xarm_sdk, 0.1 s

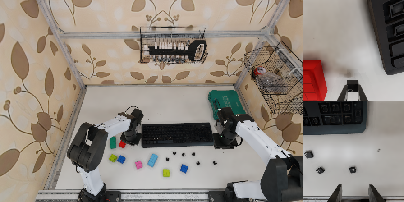R 220 -284 103, -1 1 -100, -1 -100 -1, 36. L 274 169 31, 0 0 -100, -32 -95 1, 14. Camera -123 52 905, 63 1 -78, 0 -100 -1
right.set_servo_cartesian([219.8, -283.8, 103.2, -179.7, 0.5, -0.4])
right.set_gripper_position(323)
left.set_servo_cartesian([273.5, 169.0, 31.2, 179.7, 0.1, -18.9])
left.set_gripper_position(126)

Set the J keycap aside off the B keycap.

right.set_servo_cartesian([219.9, -283.7, 103.2, -179.6, 0.5, -0.4])
right.set_gripper_position(328)
left.set_servo_cartesian([269.2, 168.0, 20.3, 180.0, 1.3, -19.9])
left.set_gripper_position(0)
